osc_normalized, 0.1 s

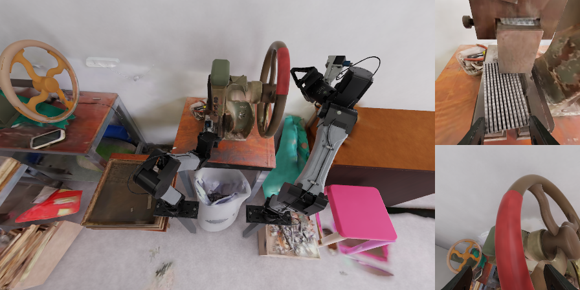R 356 -226 517, 85 52 -12, 27 -61 -74, 77. L 373 87 139, 93 -6 -35, -5 -100 4, 47. Camera -193 18 916, 53 3 -85, 7 -100 1

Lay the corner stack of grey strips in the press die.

[0.000, 0.000, 0.000, 0.000, 0.000, 0.000, -0.67, 0.025, 0.001, -0.005, -0.001, -0.012, -0.012, 0.35]
